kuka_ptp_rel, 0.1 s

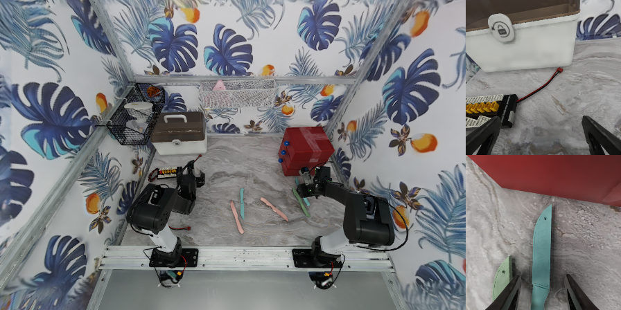R joints -8 88 39 -15 -12 -20, 322 -321 15, 45 13 -88, 24 -97 -2, 47. L joints -12 96 21 56 -20 1, 391 279 78, 94 16 -31, 11 -98 -15, 93. Camera -127 56 862, 63 0 -77, 0 -100 0

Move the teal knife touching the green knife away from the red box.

R: PTP_REL {A1 0.01, A2 0.13, A3 -0.04, A4 0.23, A5 0.05, A6 -0.01}
R: GRIP(46.2)
